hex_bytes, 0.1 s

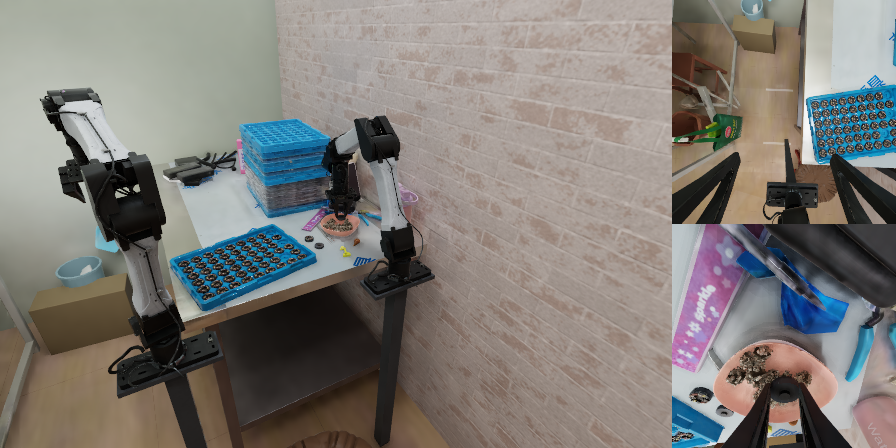R 18 602 1183, 1 100 -2, 96 -1 28, 30. L -535 339 776, -22 88 41, 87 -1 50, 95. Camera 652, 0 48 88, 100 0 0

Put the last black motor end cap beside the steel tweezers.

804803800800800800C18800800800800800800000
